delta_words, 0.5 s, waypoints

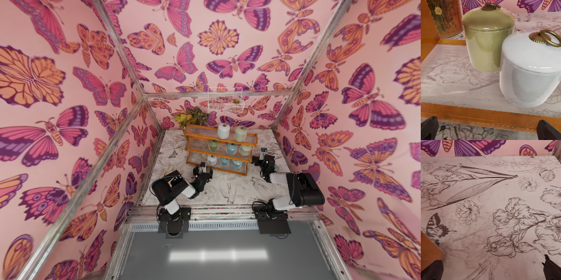R 375 813 493, 6 44 90, 100 -2 -6, 94. L -58 833 407, 11 35 93, 99 4 -13, 94. Camera 893, -1 77 63, 100 1 0

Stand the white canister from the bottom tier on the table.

L right 50 up 8 near 5 tipaway 3 tipright 2
